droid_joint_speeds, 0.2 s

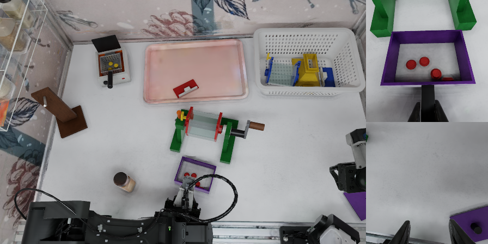R joints -37 49 44 -68 -22 -40, 171 -355 156, 45 13 -88, 12 -99 -9, 50. L joints -89 86 30 -19 -42 -66, 115 64 37, 66 -19 -72, -29 -96 -2, 16. Camera -11 7 905, 40 8 -91, 2 -100 -8

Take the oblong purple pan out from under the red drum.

[-0.60, 0.00, -0.14, 0.10, 0.15, 0.04, 0.47, -0.45, 0.00, 0.34, -0.75, -0.04, -0.53, 1.00]
